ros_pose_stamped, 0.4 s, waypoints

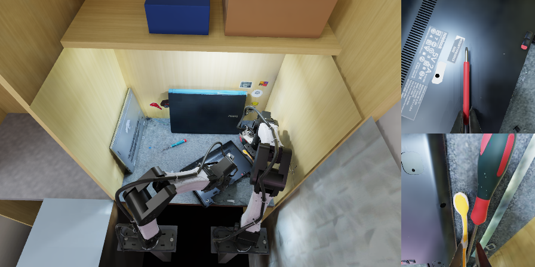R 369 -260 48, 6 -2 -100, 55 -83 5, 12. L 249 -101 40, 39 -26 -88, -56 -83 0, 6. Camera -146 -5 973, 56 -1 -83, 2 -100 2
right_pose: {position: {x: 0.3690, y: -0.2598, z: 0.0478}, orientation: {x: 0.957, y: 0.287, z: 0.027, w: 0.017}}
right_gripper: {position: 0.0123}
left_pose: {position: {x: 0.2489, y: -0.1011, z: 0.0398}, orientation: {x: 0.928, y: -0.283, z: 0.233, w: 0.069}}
left_gripper: {position: 0.0055}

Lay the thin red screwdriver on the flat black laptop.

right_gripper: {position: 0.0120}
left_pose: {position: {x: 0.2507, y: -0.1066, z: 0.0348}, orientation: {x: 0.923, y: -0.286, z: 0.246, w: 0.078}}
left_gripper: {position: 0.0000}
